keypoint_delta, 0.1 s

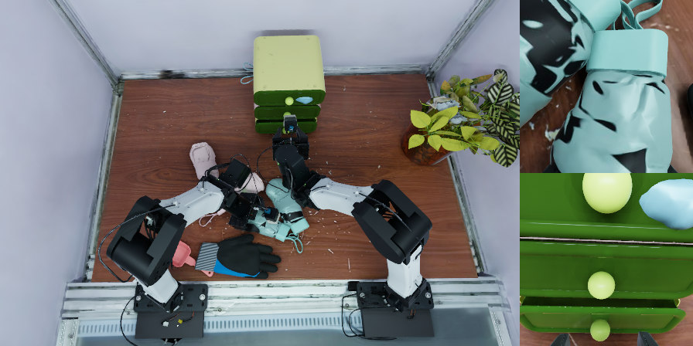R 72 816 443, 0 29 96, 100 -4 1, 46. L -15 911 191, 57 79 -22, -33 -3 -94, 51. Camera 927, -2 93 35, 100 2 0

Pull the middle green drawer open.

R497496504505492503496496502 L495470502513502535490499471
